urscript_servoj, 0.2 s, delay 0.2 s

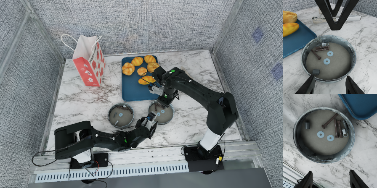R joints 34 98 83 -74 0 -16, 256 -129 134, 0 0 -100, 77 -64 0, 55. L joints -77 93 29 35 -33 -14, 174 -49 94, 70 -60 -40, -66 -75 -4, 46. Camera -142 14 935, 50 -1 -87, -6 -100 -2
servoj([0.6009, 1.7156, 1.4424, -1.2957, 0.0013, -0.2817]) # right
rq_move(106) # right
servoj([-1.3435, 1.6152, 0.5035, 0.6068, -0.5792, -0.2515]) # left
rq_move(130) # left

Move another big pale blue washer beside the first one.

servoj([0.5731, 1.7160, 1.4712, -1.3273, -0.0110, -0.3045]) # right
rq_move(103) # right
servoj([-1.3507, 1.5585, 0.4933, 0.6128, -0.6125, -0.2632]) # left
rq_move(103) # left
